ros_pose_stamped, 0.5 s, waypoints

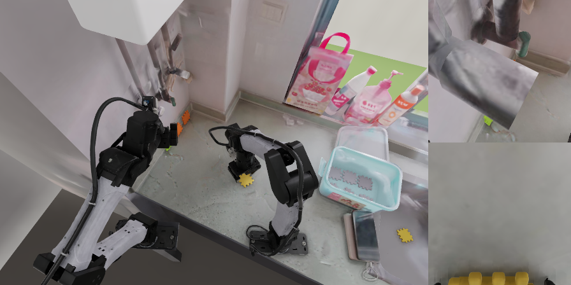R 243 -116 14, -13 -10 -99, 53 -85 2, 65. L 277 177 302, 84 0 -55, 0 -100 0, 92. Camera -139 -15 928, 50 2 -86, 4 -100 0
right_pose: {position: {x: 0.2430, y: -0.1156, z: 0.0143}, orientation: {x: 0.958, y: 0.274, z: -0.077, w: 0.031}}
right_gripper: {position: 0.0653}
left_pose: {position: {x: 0.2768, y: 0.1774, z: 0.3025}, orientation: {x: -0.880, y: 0.000, z: -0.476, w: 0.002}}
left_gripper: {position: 0.0918}

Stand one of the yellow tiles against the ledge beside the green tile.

right_pose: {position: {x: 0.2266, y: -0.1244, z: 0.0091}, orientation: {x: 0.956, y: 0.275, z: -0.095, w: 0.034}}
right_gripper: {position: 0.0654}
left_pose: {position: {x: 0.2769, y: 0.1774, z: 0.3026}, orientation: {x: -0.879, y: 0.001, z: -0.476, w: 0.002}}
